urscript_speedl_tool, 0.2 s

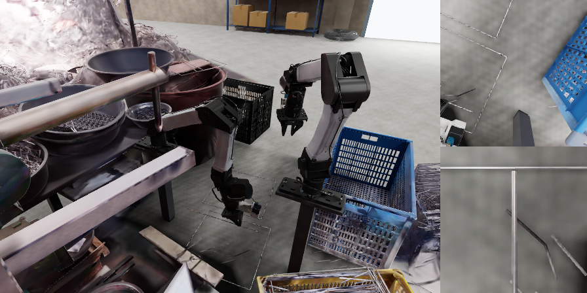R 75 860 801, 30 95 -12, -38 0 -92, 3. L 258 506 929, -1 98 19, 100 1 3, 31. Camera 1013, 0 52 85, 100 0 0

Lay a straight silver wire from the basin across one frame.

speedl(in_tool([-0.029, 0.000, 0.125, 0.02, -0.06, -0.02]), a=5) # right
rq_move(255) # right
speedl(in_tool([0.000, 0.000, 0.000, 0.00, 0.00, 0.00]), a=5) # left
rq_move(171) # left
